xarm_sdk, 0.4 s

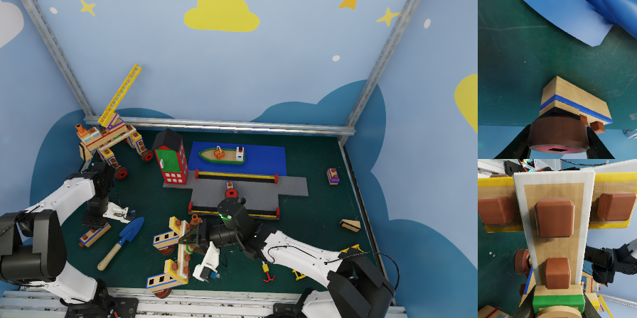R 149 59 177, -10 92 -38, 7 38 92, 31. L 260 391 62, -4 35 -94, -100 -6 2, 51. Camera -115 -76 901, 62 -1 -78, 3 -100 3
right.set_servo_cartesian([149.4, 58.8, 177.3, 112.3, -6.0, -176.4])
right.set_gripper_position(288)
left.set_servo_cartesian([259.8, 391.2, 61.6, 179.0, 20.4, -87.0])
left.set_gripper_position(470)

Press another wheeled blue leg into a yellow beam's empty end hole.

right.set_servo_cartesian([149.4, 58.8, 177.4, 112.2, -6.0, -176.4])
right.set_gripper_position(0)
left.set_servo_cartesian([270.0, 393.0, 63.3, 180.4, 20.9, -106.1])
left.set_gripper_position(99)
